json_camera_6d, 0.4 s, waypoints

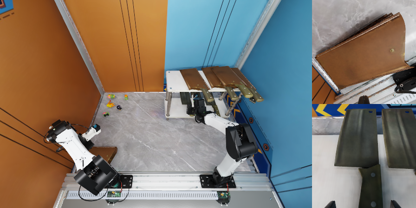R 271 24 978, -2 -21 98, 100 0 2, 59. L -373 245 723, 8 52 85, 84 42 -34, 0. Camera 891, -1 -64 -77
{"right": {"position": [0.271, 0.024, 0.978], "rotation": [0.002, -0.977, -0.211, 1.000, -0.001, 0.016], "gripper": 0.059}, "left": {"position": [-0.373, 0.245, 0.723], "rotation": [0.536, -0.741, 0.404, 0.840, 0.421, -0.343], "gripper": 0.000}}

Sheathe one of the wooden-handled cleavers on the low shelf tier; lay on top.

{"right": {"position": [0.280, 0.025, 0.976], "rotation": [0.007, -0.980, -0.200, 1.000, 0.012, -0.025], "gripper": 0.060}, "left": {"position": [-0.372, 0.245, 0.723], "rotation": [0.537, -0.741, 0.404, 0.840, 0.421, -0.343], "gripper": 0.000}}
